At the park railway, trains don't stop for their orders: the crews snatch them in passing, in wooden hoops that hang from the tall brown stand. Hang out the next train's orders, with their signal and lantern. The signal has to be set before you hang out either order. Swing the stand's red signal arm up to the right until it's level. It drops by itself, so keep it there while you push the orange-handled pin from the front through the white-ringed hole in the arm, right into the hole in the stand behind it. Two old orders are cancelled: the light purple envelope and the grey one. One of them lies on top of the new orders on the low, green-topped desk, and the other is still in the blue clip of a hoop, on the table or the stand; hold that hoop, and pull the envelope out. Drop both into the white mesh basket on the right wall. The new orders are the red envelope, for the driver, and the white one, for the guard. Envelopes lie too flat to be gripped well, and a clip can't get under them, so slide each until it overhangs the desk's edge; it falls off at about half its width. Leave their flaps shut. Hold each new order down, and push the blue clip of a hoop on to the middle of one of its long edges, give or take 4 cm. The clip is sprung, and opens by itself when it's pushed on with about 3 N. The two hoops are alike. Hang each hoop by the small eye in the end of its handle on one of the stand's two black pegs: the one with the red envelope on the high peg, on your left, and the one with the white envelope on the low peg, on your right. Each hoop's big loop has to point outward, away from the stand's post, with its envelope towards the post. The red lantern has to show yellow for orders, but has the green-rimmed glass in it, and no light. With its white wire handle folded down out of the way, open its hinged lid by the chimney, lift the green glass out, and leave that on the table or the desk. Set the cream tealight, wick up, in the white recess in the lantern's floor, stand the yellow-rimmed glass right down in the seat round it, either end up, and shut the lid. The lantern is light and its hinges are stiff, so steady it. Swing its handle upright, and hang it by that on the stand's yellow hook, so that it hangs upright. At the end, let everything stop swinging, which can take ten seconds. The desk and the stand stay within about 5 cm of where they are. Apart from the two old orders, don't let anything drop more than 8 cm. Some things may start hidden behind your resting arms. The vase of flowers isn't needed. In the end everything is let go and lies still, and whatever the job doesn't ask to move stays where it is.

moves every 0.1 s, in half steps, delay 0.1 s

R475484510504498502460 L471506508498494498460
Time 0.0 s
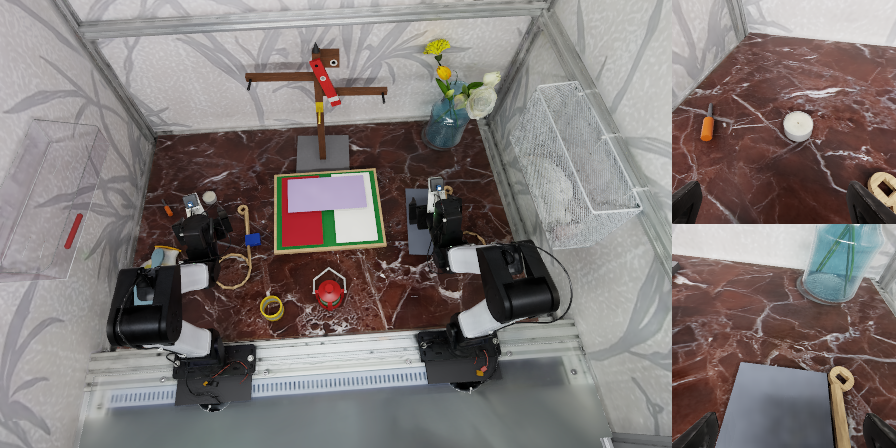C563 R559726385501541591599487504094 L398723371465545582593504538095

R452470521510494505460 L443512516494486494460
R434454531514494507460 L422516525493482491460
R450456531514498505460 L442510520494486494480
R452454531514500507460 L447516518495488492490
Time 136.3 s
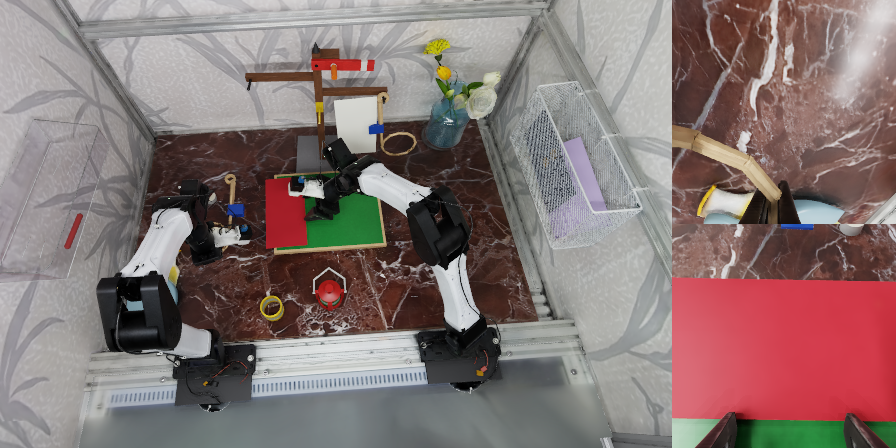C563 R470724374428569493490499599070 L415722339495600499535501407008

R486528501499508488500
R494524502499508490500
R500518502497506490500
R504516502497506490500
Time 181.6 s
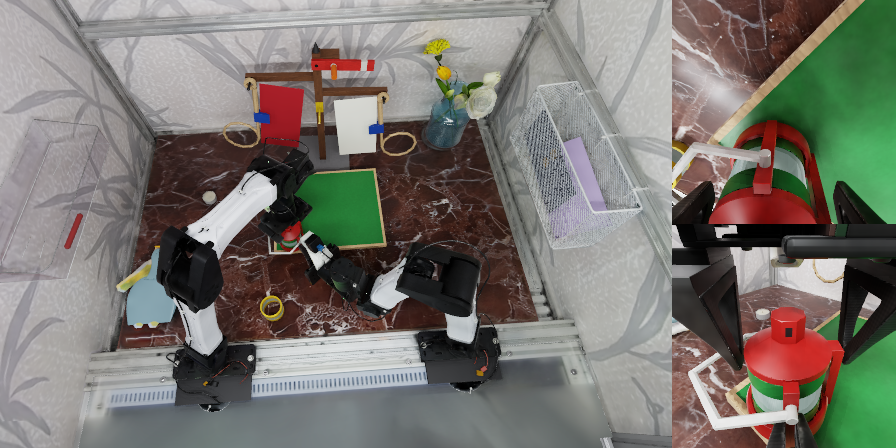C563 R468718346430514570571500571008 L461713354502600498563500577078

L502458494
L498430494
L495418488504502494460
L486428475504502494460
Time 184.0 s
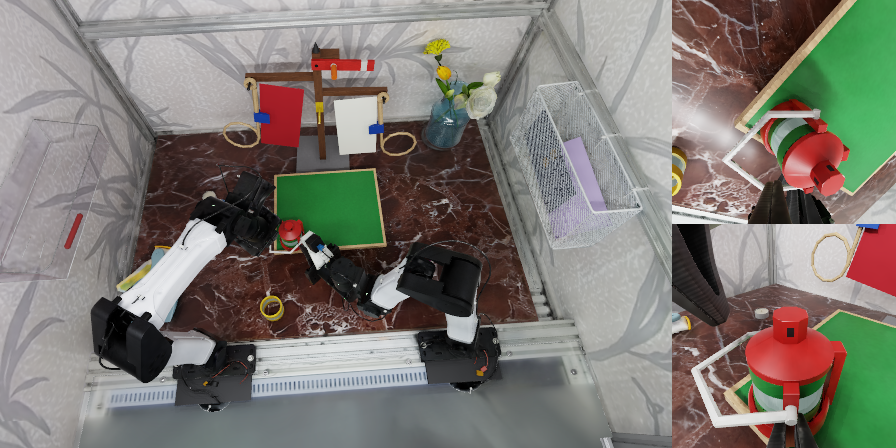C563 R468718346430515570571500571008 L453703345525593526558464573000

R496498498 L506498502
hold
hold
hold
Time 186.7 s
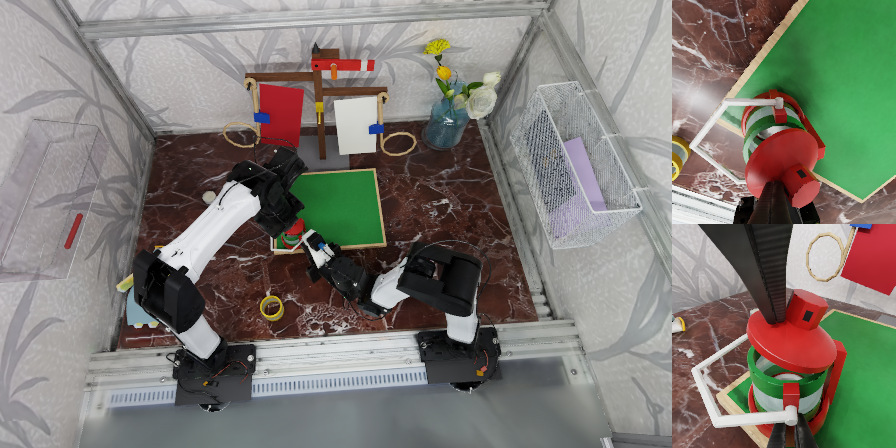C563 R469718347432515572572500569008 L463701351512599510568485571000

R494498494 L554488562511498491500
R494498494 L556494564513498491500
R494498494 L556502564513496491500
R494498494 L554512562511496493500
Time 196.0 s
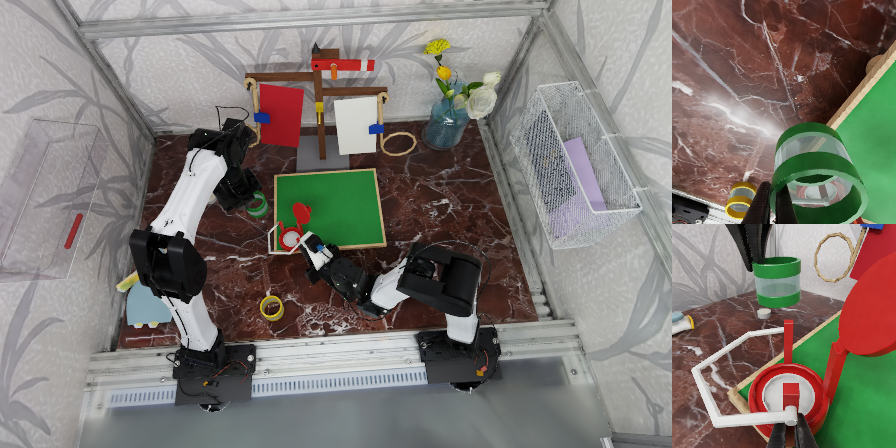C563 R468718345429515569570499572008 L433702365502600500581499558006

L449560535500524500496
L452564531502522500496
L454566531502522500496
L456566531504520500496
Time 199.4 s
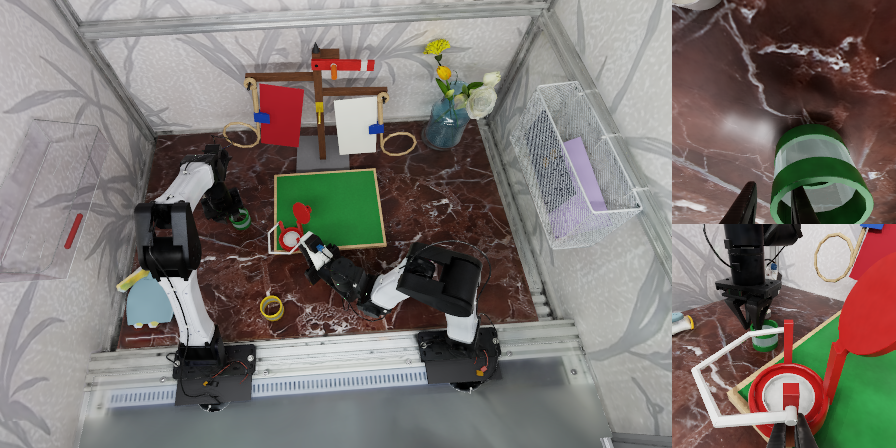C563 R468718345429515569570499571008 L415735373501600495591502542024

L485420517502502500540
L470414524500504500540
L456434533498506500522
L442472532490508499500
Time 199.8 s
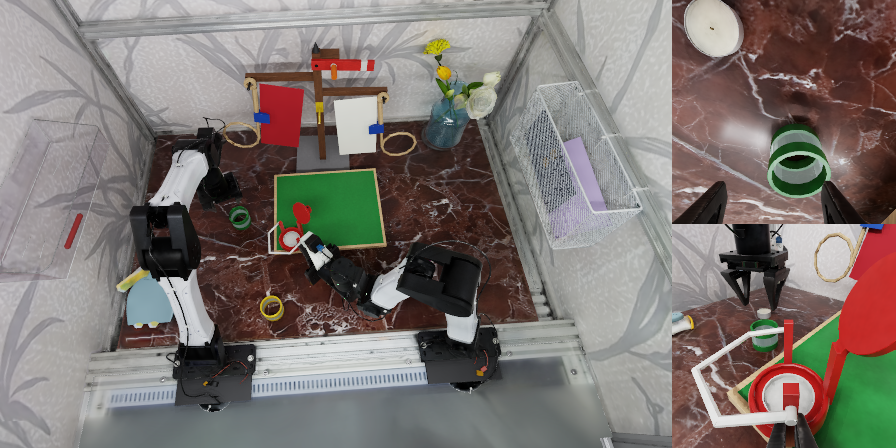C563 R468718345429515569570499571008 L413722381500600502591499541063

L447504518484508499500
L451524519484510499500
L456526521486510499500
L458524529490510499500
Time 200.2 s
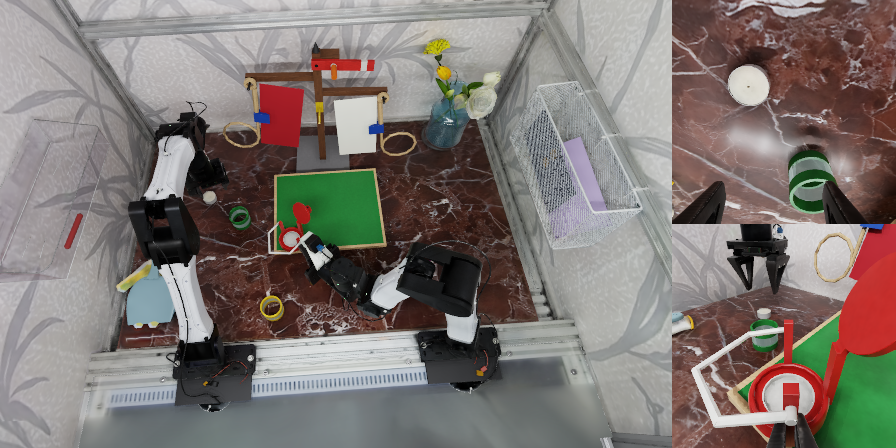C563 R468718345429515569570499571008 L404721389500600501592500540064

L469520514492508497500
L478526502490508497500
L482526497492506497500
L483528507494506498500
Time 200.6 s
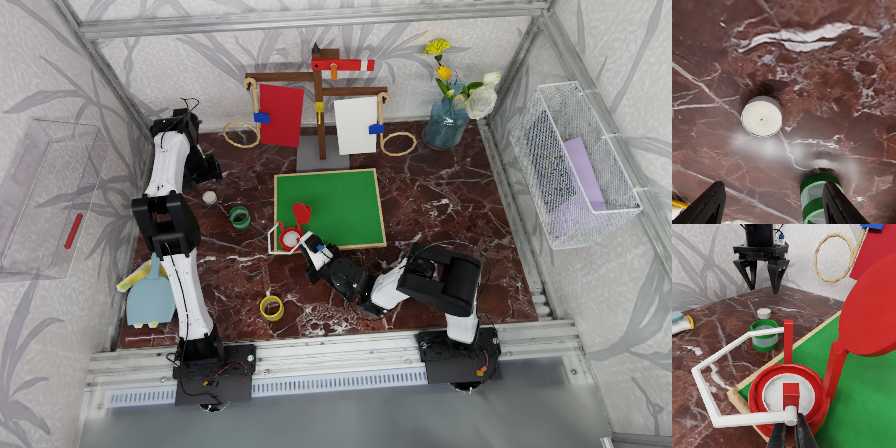C563 R468718345429515569570499571008 L399724394500600500593500537064

L484530505494504498500
L485526507496504498500
L488522503496504498500
L490518503
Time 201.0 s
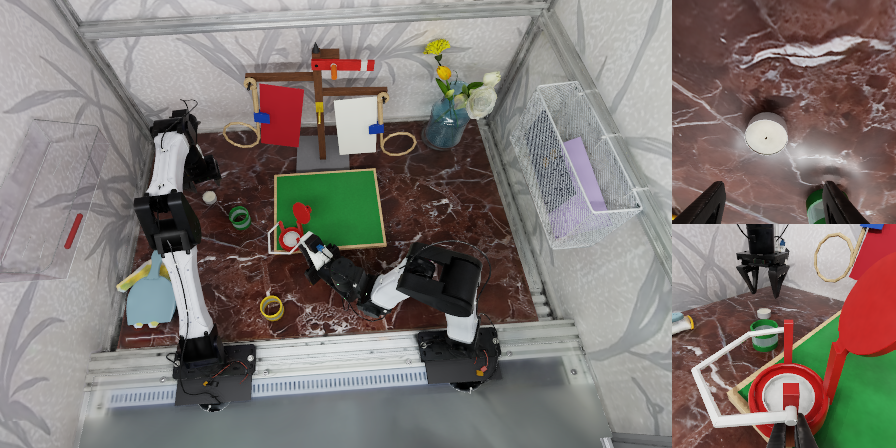C563 R468718345429515569570499571008 L397727396500600499593501536064

L490518503
L490520503
L490518499494502498500
L492514495494502498500
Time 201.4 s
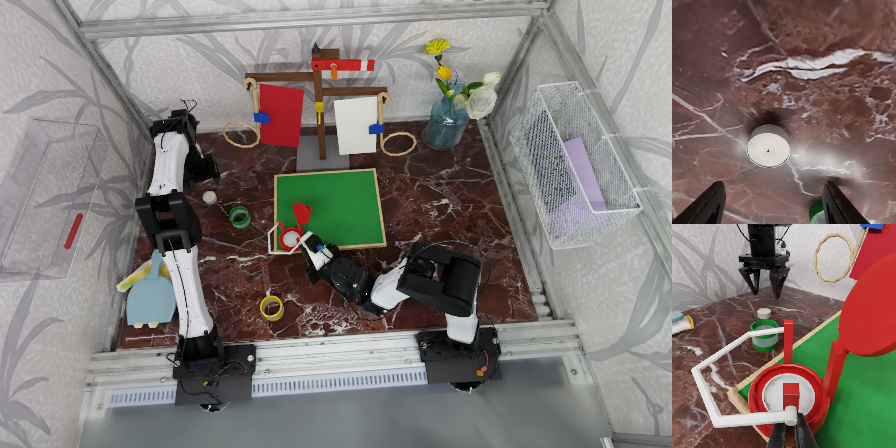C563 R468718345429515569570499571008 L396729398499600500594500535064

L497510490494502498500
L499508488494502498500
L499508488494500498500
L499508488494500498500
L499508490
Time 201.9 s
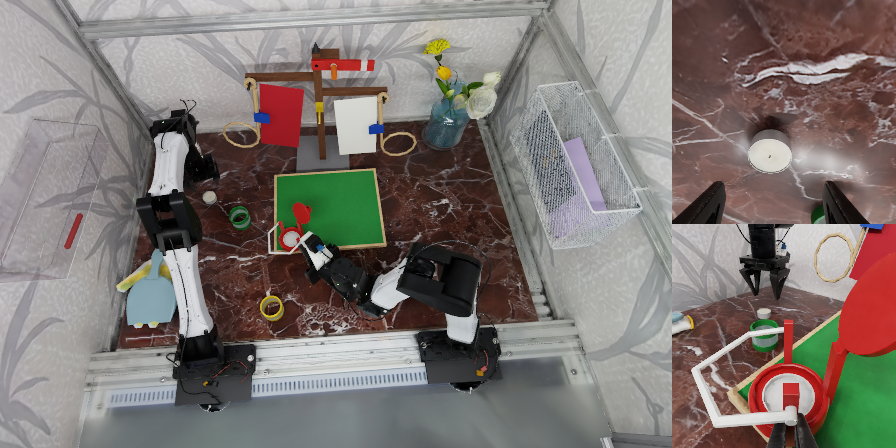C563 R468718345429515569570499571008 L395729399500600500594500534064

L499508492
L500508494
L502506496
L504504498
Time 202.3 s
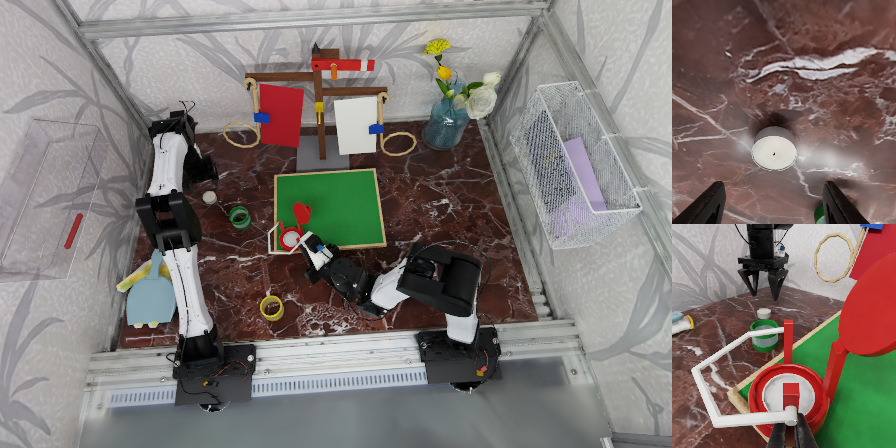C563 R468718345429515569570499571008 L394730398500600498594501534064

L504504498
L502504498
L502504498
hold
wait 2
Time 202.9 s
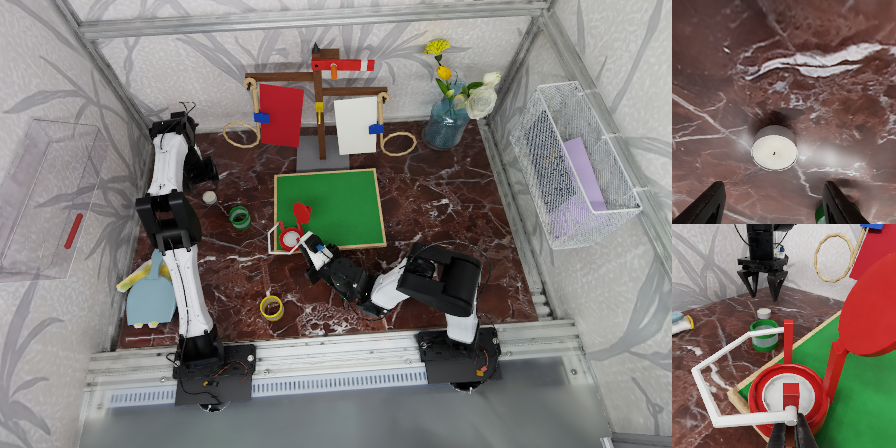C563 R468718345429515569570499571008 L395730397500600497594501534064

hold
L500516502
L500530500
L498532502
L497518510508500503500
L495504520514500503500
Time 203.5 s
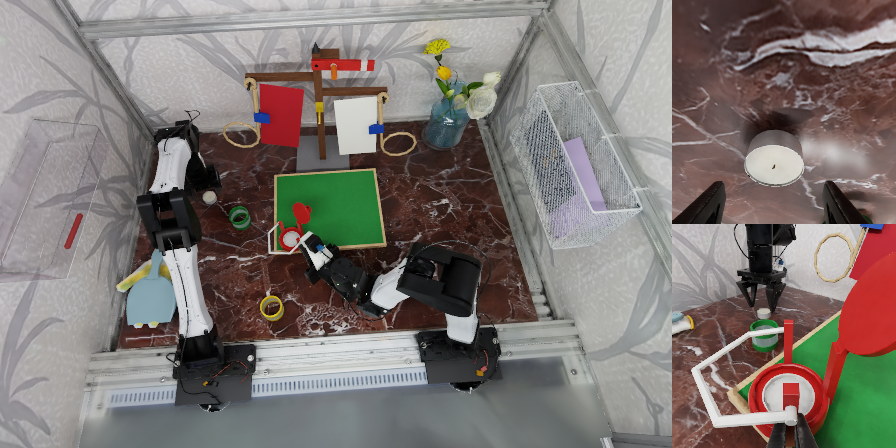C563 R468718345429515569570499571008 L395738394501600492594502534064

L493498520514500503500
L492490522514500503500
L492482522516500503500
L493482520514500503500
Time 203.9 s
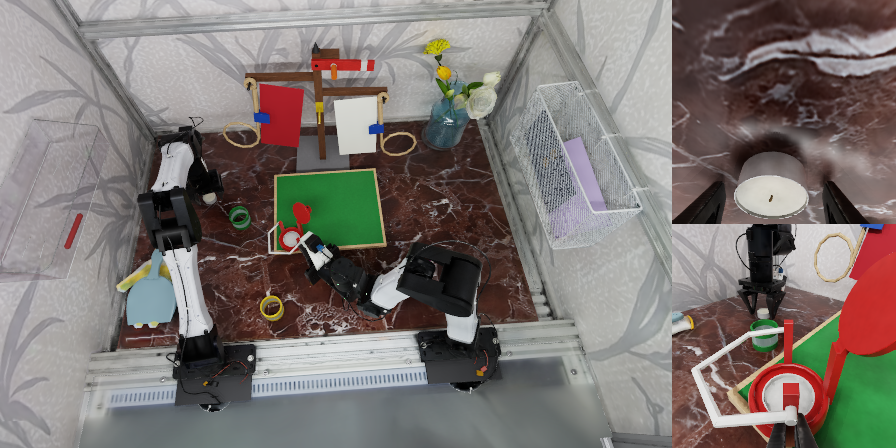C563 R468718345429515569570499571008 L395743394501600492594502534064

L495486516512500503500
L495490516510500503500
L495490516510500503500
L495488516510500503500
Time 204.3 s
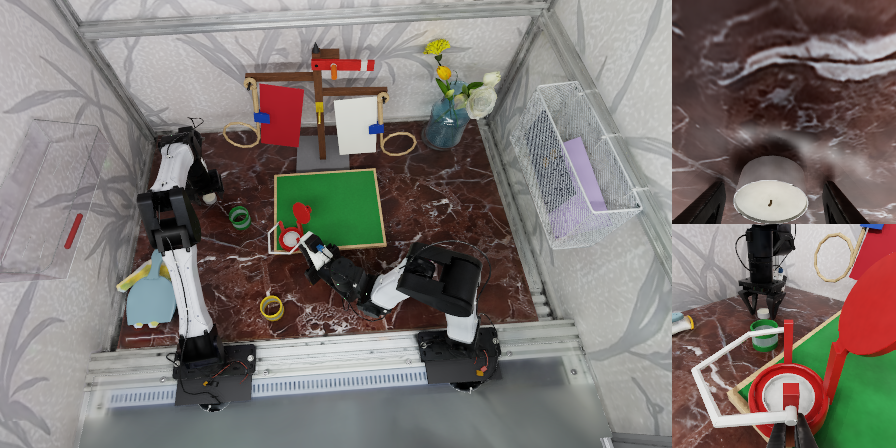C563 R468718345429515569570499571008 L395743395501600493594501534064

L495488514510500503500
L495488514510500503500
L495488514510500503500
L495488516510500503500
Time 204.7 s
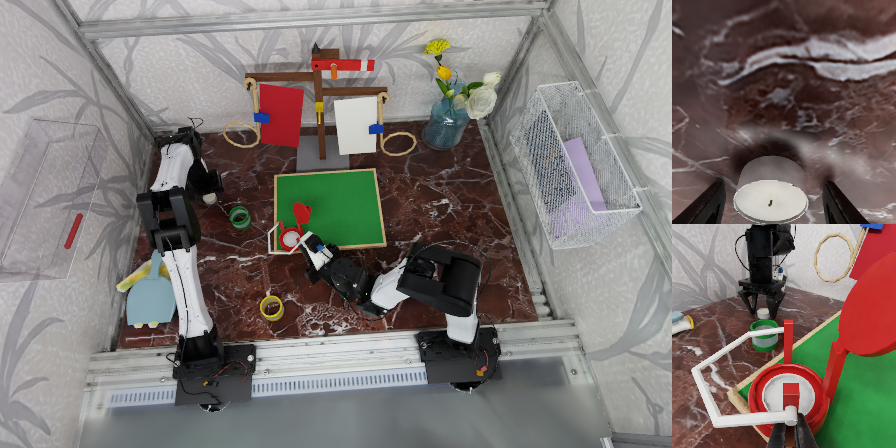C563 R468718345429515569570499571008 L395743395501600494594501534064

L495488514508500503500
L495488512506500502500
L497490508
L498490502
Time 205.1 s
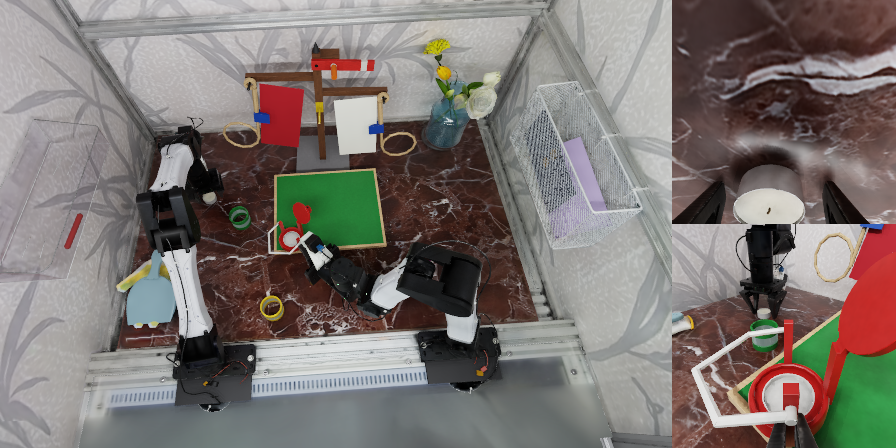C563 R468718345429515569570499571008 L395743397501600497594500534064

L498490500
L498490498
L498490500
L498490500
L498490498
L500492498
L500494498
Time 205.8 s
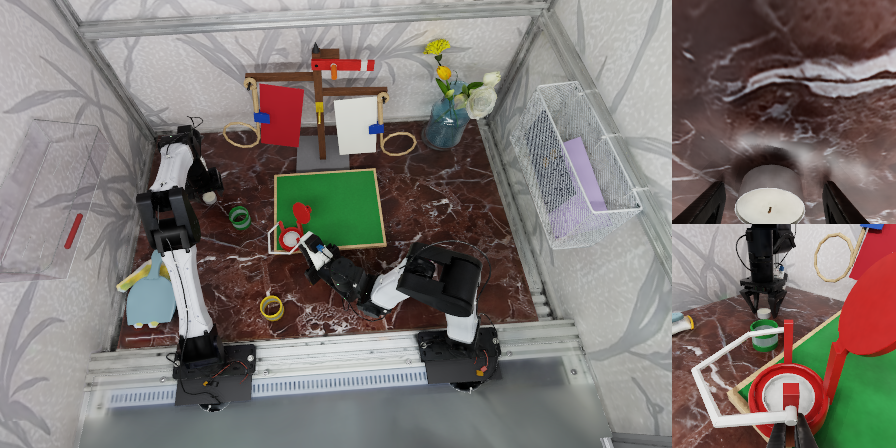C563 R468718345429515569570499571008 L395742397500600498594501534064

L500494498
L500494500
L500494502
hold
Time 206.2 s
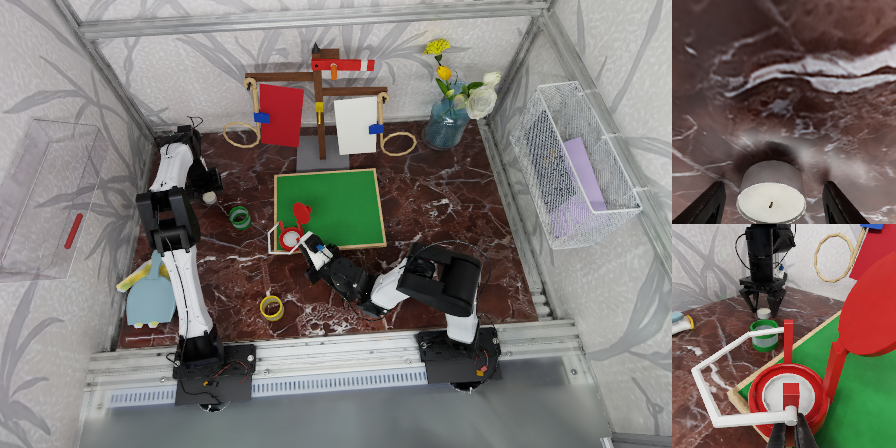C563 R468718345429515569570499571008 L395742396500600497594501534064

hold
hold
hold
L500502500500500500464
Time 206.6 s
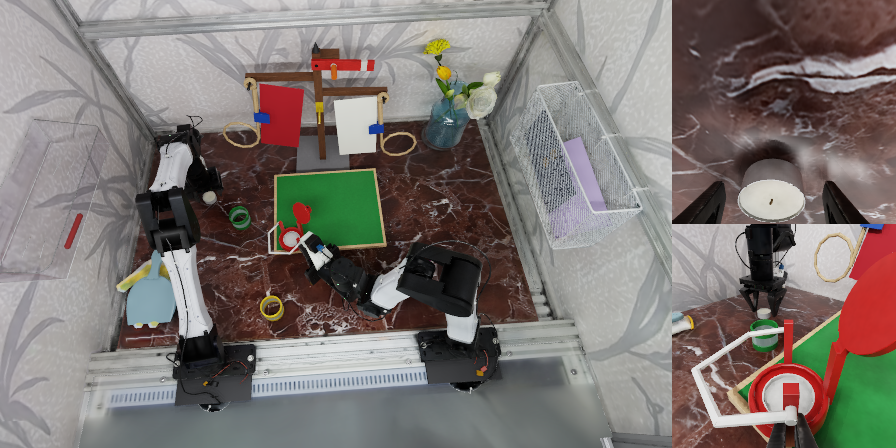C563 R468718345429515569570499571008 L394741397500600498594501534064

L500502500500500500464
L500502500500500500480
L500506498500500498490
L500504498500500498490
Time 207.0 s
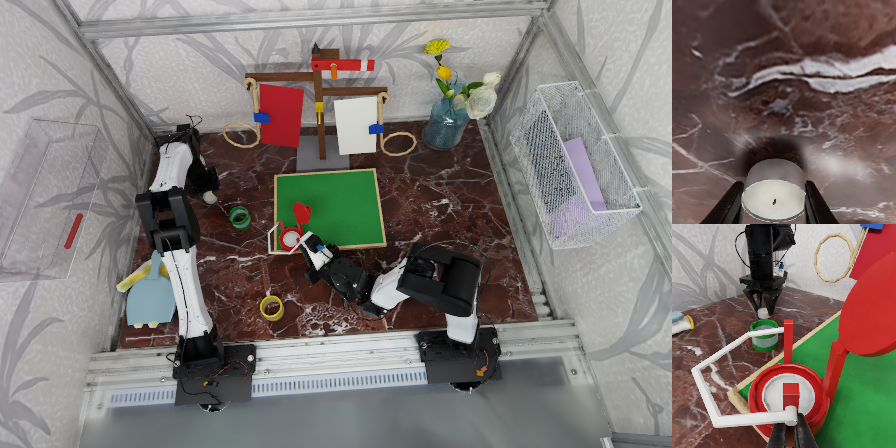C563 R468718345429515569570499571008 L394741397500600498594501534039

L500506498500500498490
L500504500
L502504500
L506468500
L508434499
L539404491502494498490
L571388483504490498490
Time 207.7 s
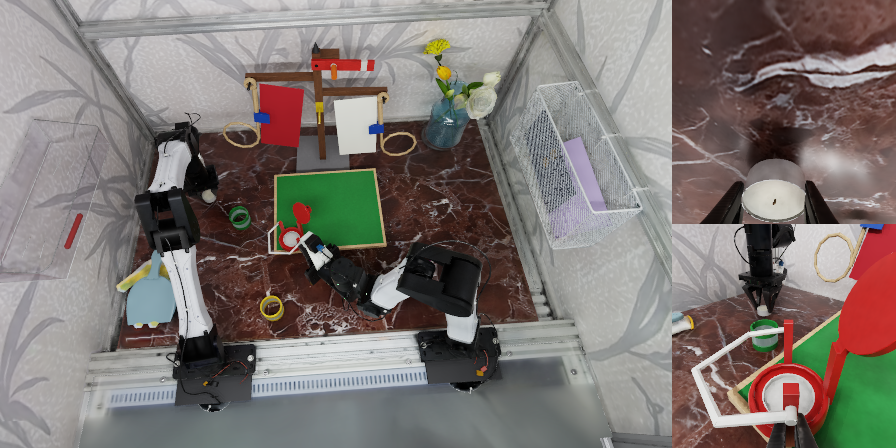C563 R468718345429515569570499571008 L394737397500600498594501535039

L601390465502484496490
L623398462502482496490
L626414453500478494490
L616428446499474492490
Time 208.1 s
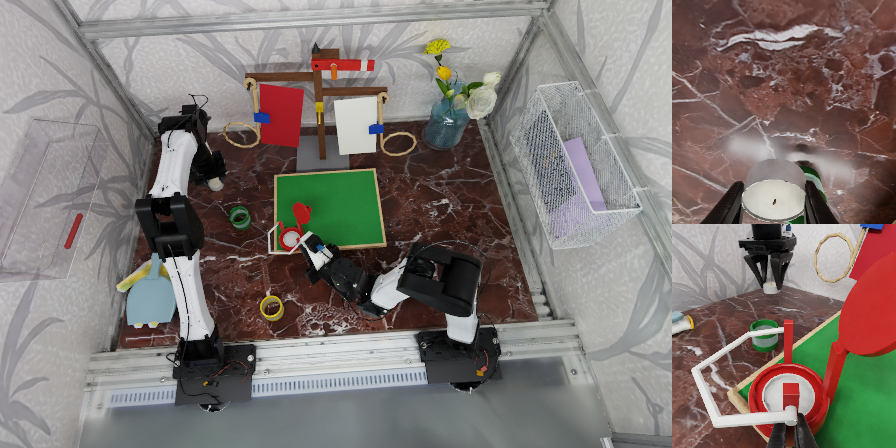C563 R468718345429515569570499571008 L408718394500600505592498538039

L596444443497472492490
L582454446497474492490
L576462449498476494490
L555478462496480496490
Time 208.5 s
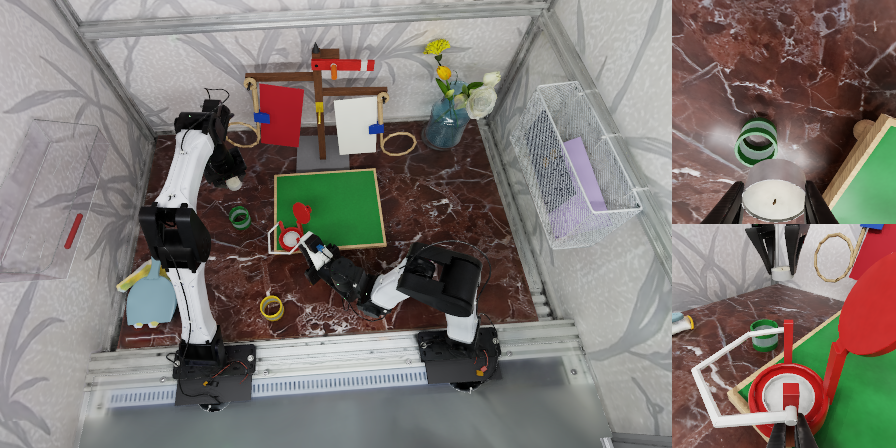C563 R468718345429515569570499571008 L423707387503600507589494546039

L553480460498482494490
L555480456498480494490
L566474446499480492490
L555476464502484494490
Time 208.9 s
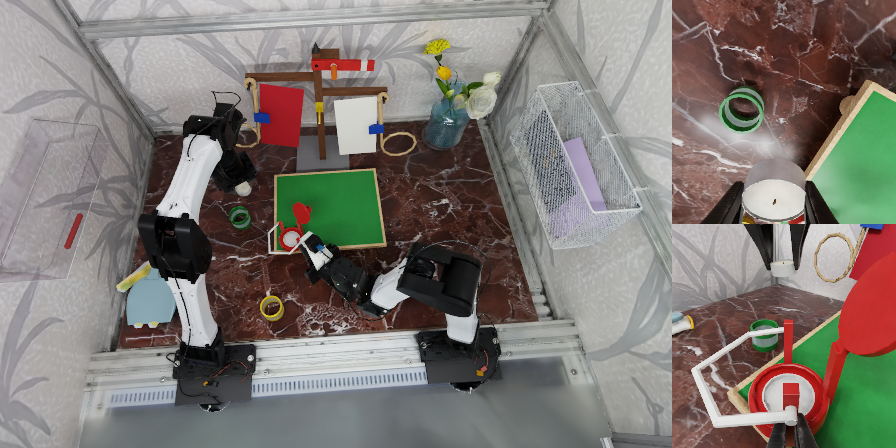C563 R468718345429515569570499571008 L431703380504600507585493552039

L555480460502484494490
L553486452501482492490
L560486442501480492490
L551486459503484492490
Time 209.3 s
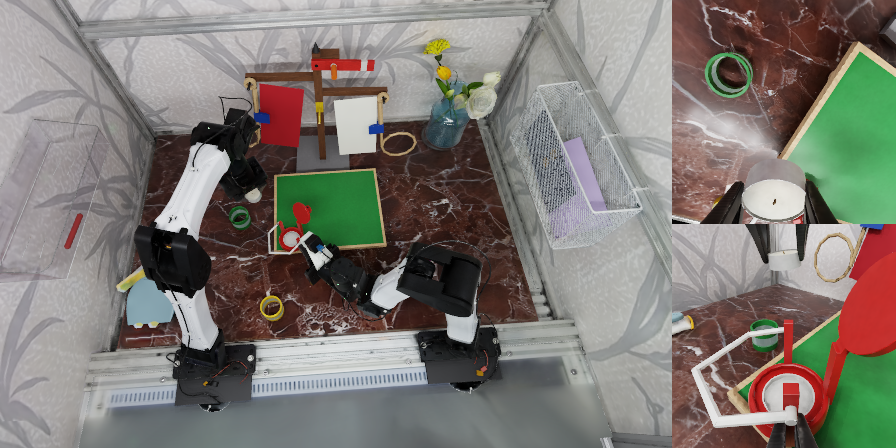C563 R468718345429515569570499571008 L439699371506599509582490557039

L549490457503482492490
L548500449501480490490
L553504436499478490490
L545500455501484492490
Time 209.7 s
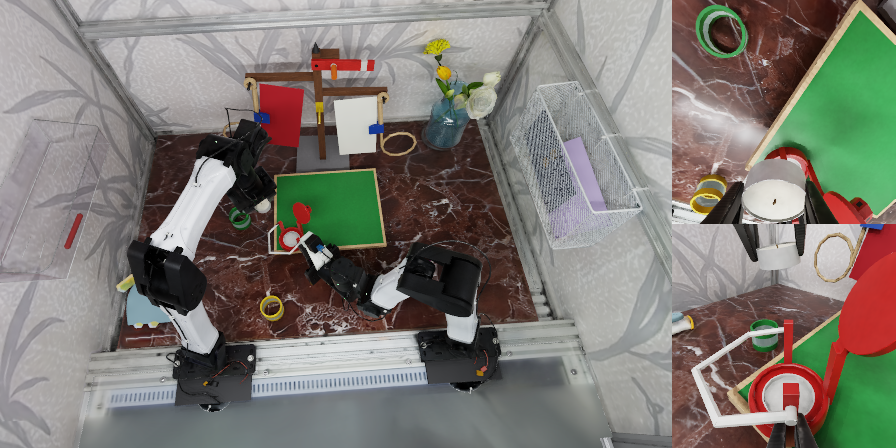C563 R468718345429515569570499571008 L446697362509599510577486562039

L543502457503482490490
L542512451503480490490
L545520433501478490490
L539510453501484490490
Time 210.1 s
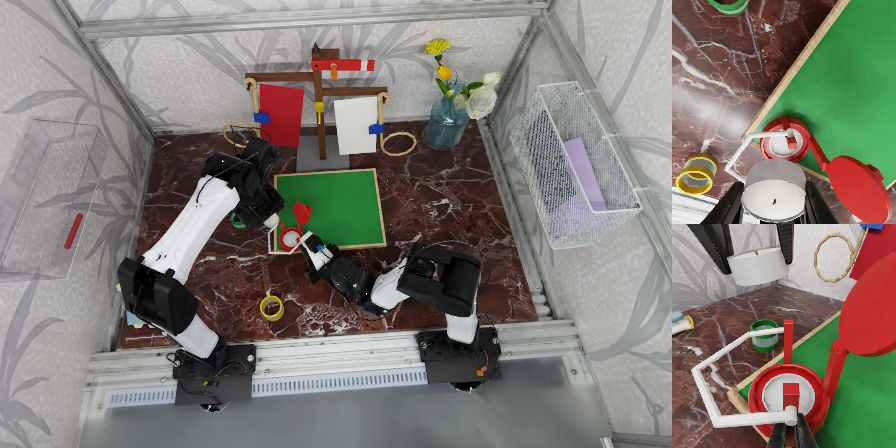C563 R468718345429515569570499571008 L452697352512599512573483566039

L533524482503486492490
L530546506500488494490
L527568514498490498490
L529564520500494498490
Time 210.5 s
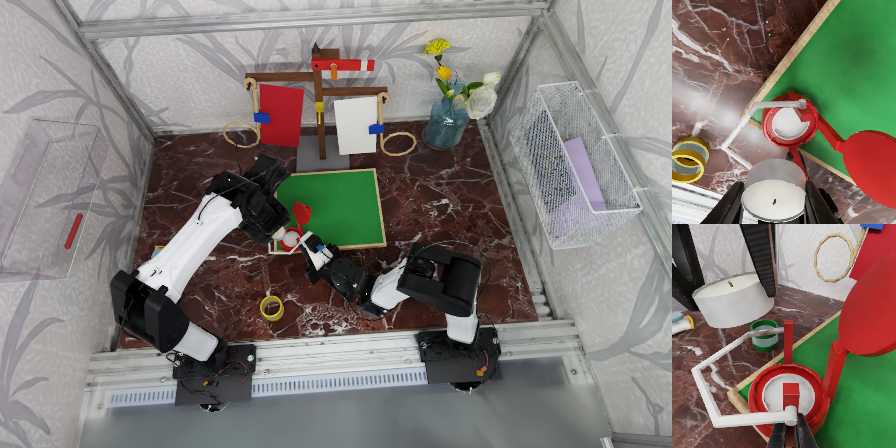C563 R468718345429515569570499571008 L456701346515598513569481570039

L527548522
L522544524
L521544519
L519546517
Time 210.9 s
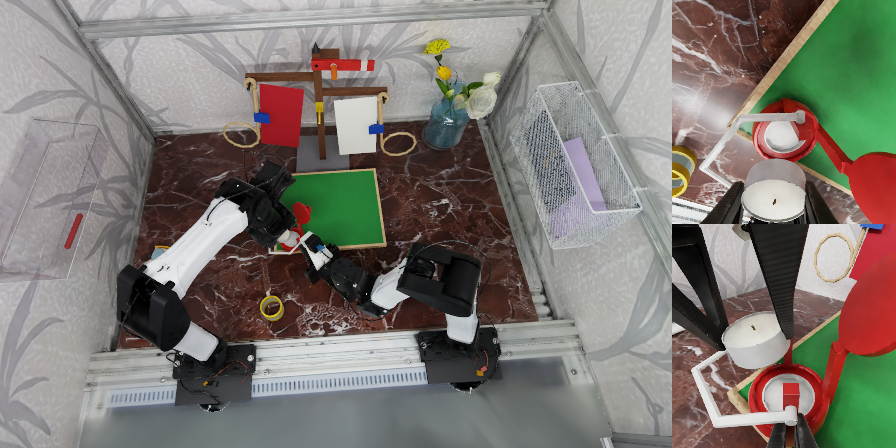C563 R468718345429515569570499571008 L458706348516598514568479570039

L515538511
L515534511
L513532509
L514536507
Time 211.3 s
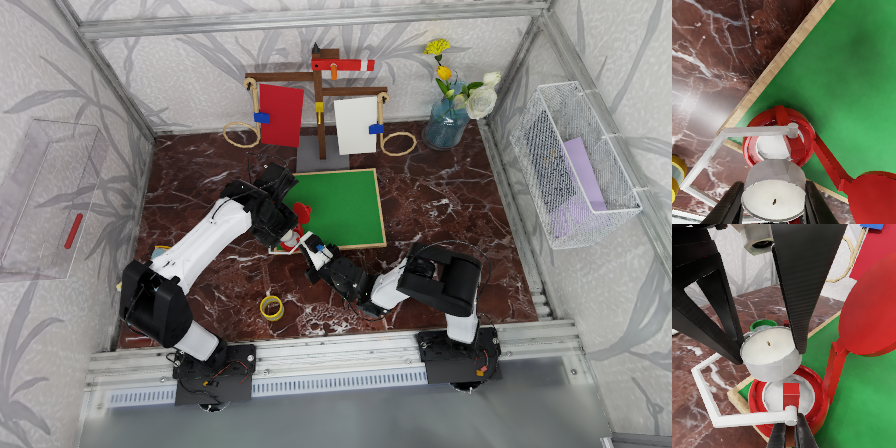C563 R468718345429515569570499571008 L459709349517597515567478570039

L512540507494498504490
L514540507494498504490
L512536507496498504490
L510530503
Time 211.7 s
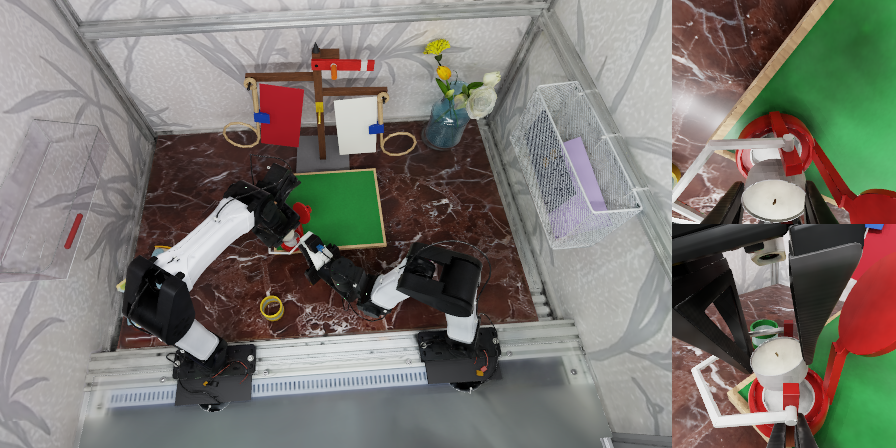C563 R468718345429515569570499571008 L460712350516598515567478571039

L508524503
L508522503
L506520500496498504490
L506522500494498504490
